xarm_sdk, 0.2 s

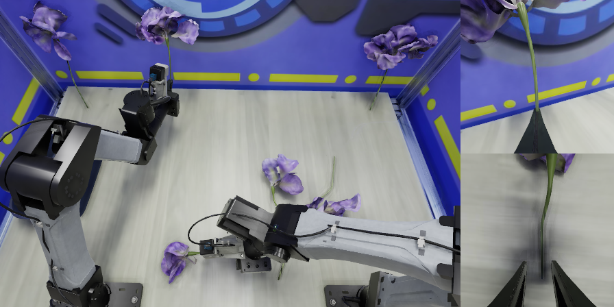R 97 -17 30, -4 29 -96, 99 10 -1, 37. L 542 184 135, 97 -22 -8, -22 -97 -10, 0. Camera -11 5 702, 50 1 -87, 1 -100 0
right.set_servo_cartesian([97.3, -17.4, 29.6, -179.2, -17.1, 95.5])
right.set_gripper_position(343)
left.set_servo_cartesian([542.3, 184.0, 134.6, -130.3, -82.7, -62.4])
left.set_gripper_position(0)

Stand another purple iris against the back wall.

right.set_servo_cartesian([108.3, 0.7, 44.4, -182.2, -21.4, 95.9])
right.set_gripper_position(353)
left.set_servo_cartesian([542.3, 183.9, 134.5, -130.0, -82.7, -62.8])
